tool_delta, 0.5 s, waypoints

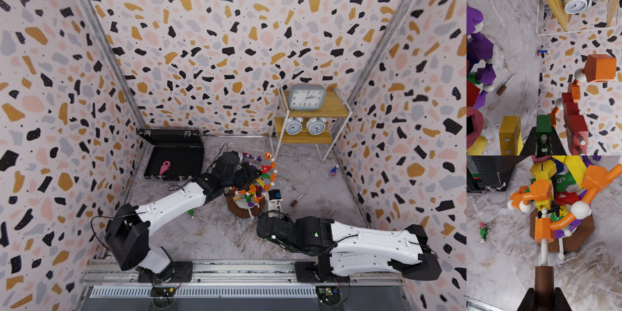R 118 669 274, -31 68 66, 95 24 20, 16. L 114 627 425, 81 40 42, 40 -91 8, 11. Camera 879, 2 77 64, 100 -2 0

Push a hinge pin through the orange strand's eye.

R499500501501500500498 L501497499501501500489
